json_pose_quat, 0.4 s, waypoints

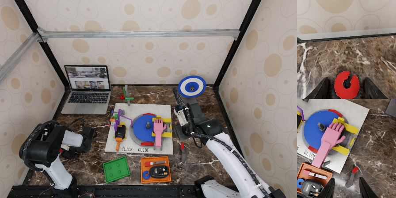R 242 -211 201, 46 19 -87, 37 -93 0, 42. L 229 428 12, 12 87 -48, 99 -13 1, 64. Camera -135 -54 879, 65 0 -76, -1 -100 0
{"right": {"position": [0.242, -0.211, 0.201], "rotation": [0.049, -0.949, -0.183, -0.252], "gripper": 0.042}, "left": {"position": [0.229, 0.428, 0.012], "rotation": [0.334, -0.646, -0.568, -0.384], "gripper": 0.064}}

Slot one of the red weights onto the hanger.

{"right": {"rotation": [0.047, -0.949, -0.185, -0.251]}, "left": {"rotation": [0.335, -0.647, -0.568, -0.383], "gripper": 0.049}}
